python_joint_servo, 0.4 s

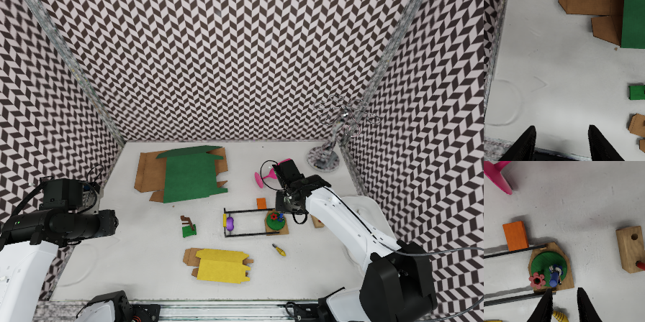R joints 22 85 66 -53 10 27, 307 -211 119, 32 -4 -95, -11 -99 1, 26. L joints 11 57 63 -71 -1 -1, 212 350 197, 39 9 -92, 21 -98 0, 51. Camera -42 -53 797, 64 0 -77, 0 -100 -1
right.servo_j([0.382, 1.491, 1.154, -0.926, 0.167, 0.470])
right.gripper.move(0.026)
left.servo_j([0.191, 0.993, 1.092, -1.237, -0.014, -0.014])
left.gripper.move(0.051)

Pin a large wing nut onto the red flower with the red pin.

right.servo_j([0.015, 1.354, 1.038, -0.903, 0.041, 0.117])
right.gripper.move(0.034)
left.gripper.move(0.050)
